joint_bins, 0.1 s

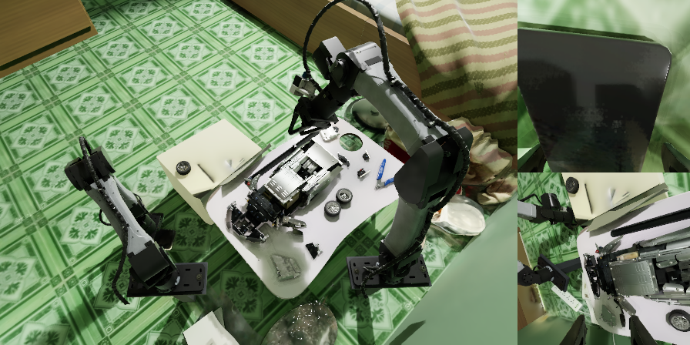R joints 25 105 109 -82 -31 8, 304 -64 512, -5 55 -83, 33 -78 -53, 37. L joints 34 153 50 13 0 -47, 217 445 17, 1 -1 -100, 99 -15 1, 93. Camera -181 34 1121, 52 1 -86, -3 -100 -3

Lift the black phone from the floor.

128 128 128 128 128 128 100 128 125 128 127 128 127 255
